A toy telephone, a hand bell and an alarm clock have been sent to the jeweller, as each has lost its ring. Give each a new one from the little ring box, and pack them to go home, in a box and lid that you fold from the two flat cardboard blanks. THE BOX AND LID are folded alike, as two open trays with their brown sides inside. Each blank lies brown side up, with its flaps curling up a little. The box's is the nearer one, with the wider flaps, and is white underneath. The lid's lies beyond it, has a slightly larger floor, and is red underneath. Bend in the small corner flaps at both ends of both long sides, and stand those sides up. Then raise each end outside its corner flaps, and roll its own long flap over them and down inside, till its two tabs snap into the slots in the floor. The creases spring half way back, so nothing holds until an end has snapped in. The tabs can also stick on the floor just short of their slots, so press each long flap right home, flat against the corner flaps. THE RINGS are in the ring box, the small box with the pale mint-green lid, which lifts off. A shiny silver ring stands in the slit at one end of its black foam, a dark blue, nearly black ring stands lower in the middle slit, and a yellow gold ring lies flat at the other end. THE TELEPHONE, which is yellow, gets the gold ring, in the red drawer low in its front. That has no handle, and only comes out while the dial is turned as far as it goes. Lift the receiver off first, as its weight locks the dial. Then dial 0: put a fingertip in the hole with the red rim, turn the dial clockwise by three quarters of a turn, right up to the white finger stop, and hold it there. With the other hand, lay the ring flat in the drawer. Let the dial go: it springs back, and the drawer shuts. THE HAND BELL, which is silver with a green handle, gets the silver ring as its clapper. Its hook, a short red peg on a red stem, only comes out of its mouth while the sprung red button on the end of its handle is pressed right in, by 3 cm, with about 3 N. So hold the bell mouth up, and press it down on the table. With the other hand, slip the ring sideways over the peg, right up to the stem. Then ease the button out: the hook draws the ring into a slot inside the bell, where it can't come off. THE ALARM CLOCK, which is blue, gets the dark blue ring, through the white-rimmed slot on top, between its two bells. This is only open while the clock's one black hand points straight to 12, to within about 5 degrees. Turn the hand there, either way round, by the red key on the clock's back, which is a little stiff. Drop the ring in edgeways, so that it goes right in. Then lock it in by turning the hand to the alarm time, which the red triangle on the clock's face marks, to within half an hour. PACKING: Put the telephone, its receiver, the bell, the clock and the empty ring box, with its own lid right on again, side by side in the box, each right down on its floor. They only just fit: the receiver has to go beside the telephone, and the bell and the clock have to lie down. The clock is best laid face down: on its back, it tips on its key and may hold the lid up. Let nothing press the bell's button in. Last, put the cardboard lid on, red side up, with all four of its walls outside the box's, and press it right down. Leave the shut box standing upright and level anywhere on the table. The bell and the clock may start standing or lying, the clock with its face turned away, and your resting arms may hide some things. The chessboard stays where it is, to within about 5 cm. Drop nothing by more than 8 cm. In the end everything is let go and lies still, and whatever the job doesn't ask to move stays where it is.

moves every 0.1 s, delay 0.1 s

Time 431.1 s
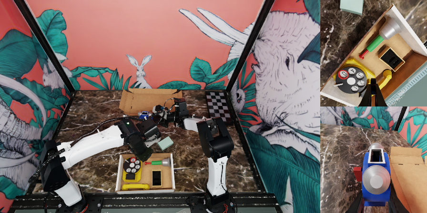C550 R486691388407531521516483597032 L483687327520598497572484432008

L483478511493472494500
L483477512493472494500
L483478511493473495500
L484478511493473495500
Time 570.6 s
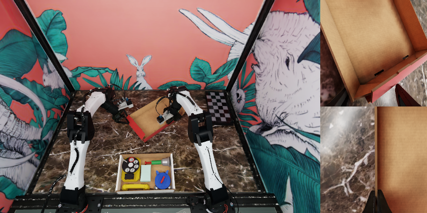C550 R512712391472594483438495578003 L451709396565575485523462410068

R498501503 L503495495
R498501503 L503498497
R498500503 L503500497
R498501503 L503500497
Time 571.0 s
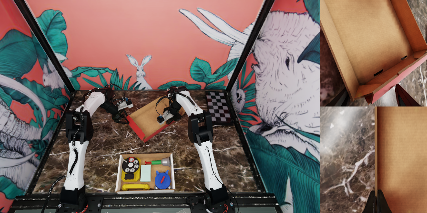C550 R512712391472594483438495578003 L451708395565575486523463410068

R498501503 L502499497
R498501503 L503499497
R498501503 L503499497
R498501503 L503499497
R498501503 L502499497
R498501503 L502500497
R498501503 L502499497
R498501503 L503500497
R498501503 L502499497
R498501503 L502499497
R498501503 L502500497
R498501503 L504499497498495500494
R498500503 L505499498498490499494
R498501503 L506500499500486501494
R498501504 L506500504503485502500
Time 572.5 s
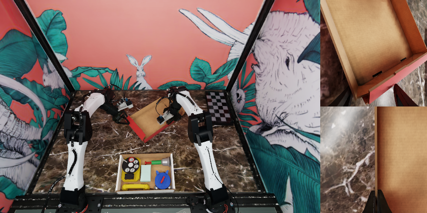C550 R512712390472594482437496577003 L452708393567574488527461412063

R497500505502503502498 L505503508507486505495
R497501506502503502498 L505506511510486508500
R497501506502503502498 L503507511509490508500
R497501506502503502498 L502507512507494507500
